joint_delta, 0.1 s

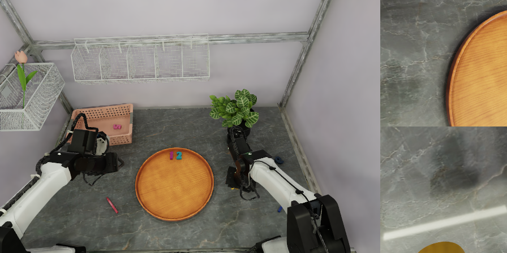R joints 15 80 51 -52 1 32, 251 -239 79, 17 3 -99, -29 -95 -8, 34. L joints -10 75 56 -40 12 -17, 314 215 149, 45 -29 -85, -1 -95 32, 52. Camera -121 -68 876, 64 0 -76, -2 -100 -2

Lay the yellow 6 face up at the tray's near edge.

R519400456573409261496 L508599603404721296501
